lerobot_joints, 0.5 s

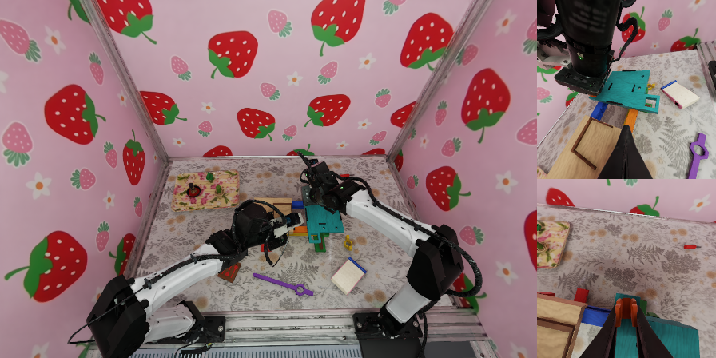R joints 35 97 82 -38 16 21, 393 -91 192, 63 10 -77, 15 -99 -1, 24. L joints -46 72 47 -1 15 27, 244 -9 225, 41 -81 -42, -90 -30 -30, 0. Camera -107 71 893, 63 -1 -78, -2 -100 0
{"right_j1.pos": 34.9, "right_j2.pos": 97.1, "right_j3.pos": 81.6, "right_j4.pos": -37.8, "right_j5.pos": 16.0, "right_j6.pos": 20.6, "right_grip.pos": 25, "left_j1.pos": -45.9, "left_j2.pos": 71.9, "left_j3.pos": 46.7, "left_j4.pos": -0.7, "left_j5.pos": 15.3, "left_j6.pos": 27.0, "left_grip.pos": 0}

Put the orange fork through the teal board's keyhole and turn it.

{"right_j1.pos": 37.3, "right_j2.pos": 100.5, "right_j3.pos": 86.1, "right_j4.pos": -42.7, "right_j5.pos": 23.0, "right_j6.pos": 31.5, "right_grip.pos": 0, "left_j1.pos": -45.9, "left_j2.pos": 71.9, "left_j3.pos": 46.7, "left_j4.pos": -0.7, "left_j5.pos": 15.3, "left_j6.pos": 27.0, "left_grip.pos": 0}
